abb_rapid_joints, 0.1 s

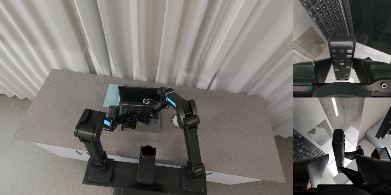R joints 23 135 96 -58 -52 -46, 322 37 144, -39 68 -62, -76 15 64, 56. L joints -7 100 25 30 32 101, 324 117 126, 52 -60 -61, 62 -23 75, 44. Camera -129 14 1128, 52 3 -86, 9 -100 2
T_ROB_R: MoveAbsJ [23.2,134.9,95.8,-58.2,-52.0,-45.9], vmax, fine, tool0;
T_ROB_R: g_MoveTo 56.2;
T_ROB_L: MoveAbsJ [-7.1,100.1,25.0,29.6,31.9,100.6], vmax, fine, tool0;
T_ROB_L: g_MoveTo 43.5;

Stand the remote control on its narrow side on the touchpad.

T_ROB_R: MoveAbsJ [24.4,135.5,94.2,-53.8,-52.2,-43.7], vmax, fine, tool0;
T_ROB_R: g_MoveTo 54.5;
T_ROB_L: MoveAbsJ [-7.0,99.7,24.8,30.5,32.7,100.9], vmax, fine, tool0;
T_ROB_L: g_MoveTo 0.0;
